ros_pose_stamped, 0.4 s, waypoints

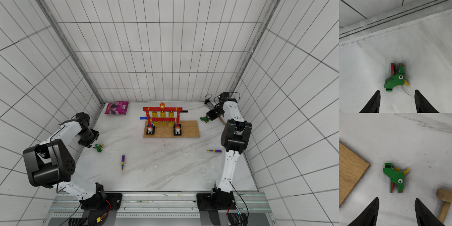R 521 -365 73, 32 23 -92, 59 -81 0, 51. L 303 444 75, 6 20 -98, 96 -27 0, 51. Camera -47 -62 794, 64 1 -77, 0 -100 -1
right_pose: {position: {x: 0.5211, y: -0.3650, z: 0.0730}, orientation: {x: -0.930, y: -0.304, z: -0.194, w: 0.061}}
right_gripper: {position: 0.0511}
left_pose: {position: {x: 0.3032, y: 0.4442, z: 0.0749}, orientation: {x: -0.791, y: -0.603, z: -0.083, w: 0.061}}
left_gripper: {position: 0.0510}

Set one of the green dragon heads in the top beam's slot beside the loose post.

right_pose: {position: {x: 0.5278, y: -0.3585, z: 0.0360}, orientation: {x: -0.931, y: -0.306, z: -0.188, w: 0.064}}
right_gripper: {position: 0.0516}
left_gripper: {position: 0.0513}
